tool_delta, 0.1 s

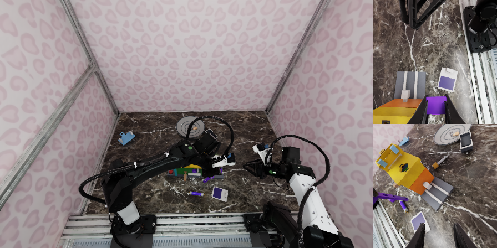R 289 713 357, -69 56 46, 71 42 57, 33. L 143 688 315, 62 78 -3, -2 -2 -100, 21. Camera 874, 0 75 66, 100 0 0

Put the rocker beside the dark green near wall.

R496492501505499502501 L444506472501479508479
